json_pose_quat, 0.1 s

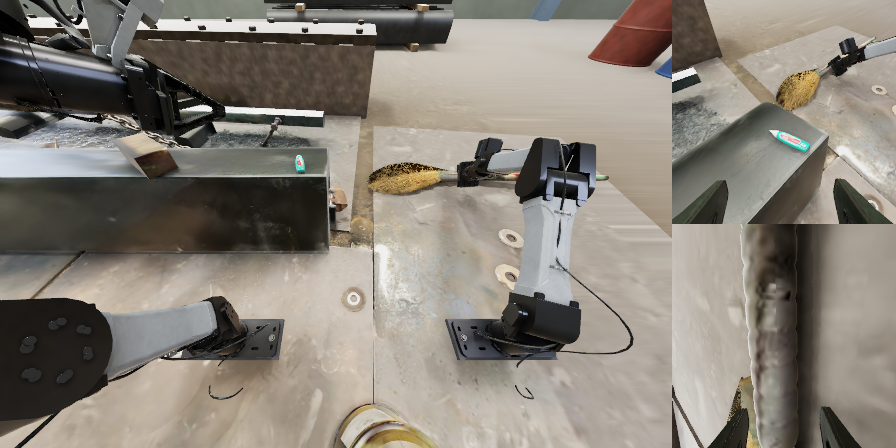R 620 -484 52, 64 -21 -74, -76 -4 -65, 47. L 278 271 480, 64 -65 -41, -71 -71 1, 71. Camera -47 69 602, 60 0 -80, 0 -100 0
{"right": {"position": [0.620, -0.484, 0.052], "rotation": [0.170, -0.647, 0.672, -0.317], "gripper": 0.047}, "left": {"position": [0.278, 0.271, 0.480], "rotation": [0.213, 0.778, -0.319, 0.498], "gripper": 0.071}}

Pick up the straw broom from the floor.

{"right": {"position": [0.625, -0.485, 0.054], "rotation": [0.169, -0.647, 0.669, -0.325], "gripper": 0.048}, "left": {"gripper": 0.070}}
